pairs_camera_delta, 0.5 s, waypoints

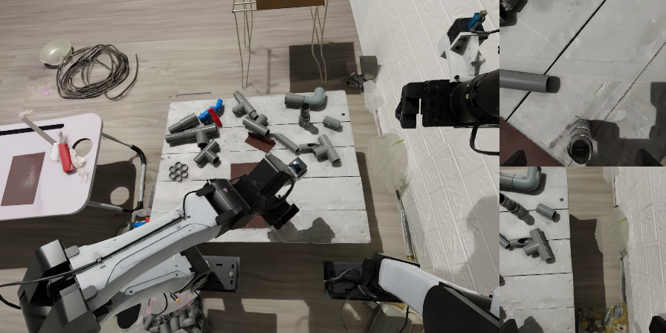R 310 -94 436, 11 -6 99, 99 1 -11, 95. L 77 78 633, 48 6 88, 61 69 -38, 80. Camera 700, -11 -40 -91

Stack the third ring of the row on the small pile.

R: position x=+0 y=+0 z=+0 | L: position x=-22 y=-11 z=-56 rotation rx=+0.3 ry=+0.2 rz=+0.4 grip=+14
